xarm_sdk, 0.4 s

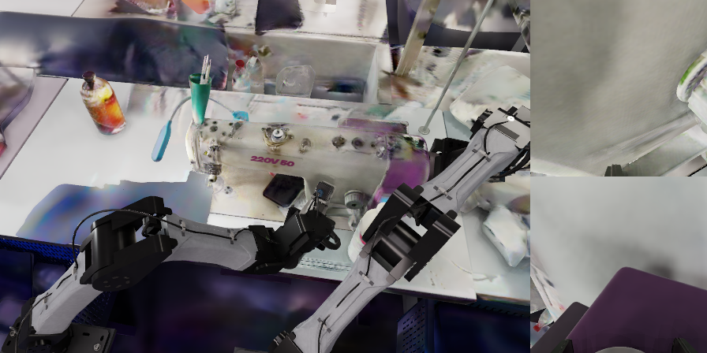R 429 -501 145, 43 23 -87, -90 2 -44, 62. L 344 -276 65, 83 -38 -40, -41 -91 0, 0. Camera -101 -206 809, 57 8 -82, 14 -99 0
right.set_servo_cartesian([429.2, -501.1, 145.4, -153.0, 12.6, -84.9])
right.set_gripper_position(570)
left.set_servo_cartesian([344.1, -275.7, 65.5, -179.4, -66.2, -25.0])
left.set_gripper_position(0)

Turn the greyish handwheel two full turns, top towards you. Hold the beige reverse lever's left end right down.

right.set_servo_cartesian([431.4, -500.1, 154.5, -138.2, 10.9, -81.8])
right.set_gripper_position(471)
left.set_servo_cartesian([342.8, -276.0, 59.7, -179.5, -65.3, -25.5])
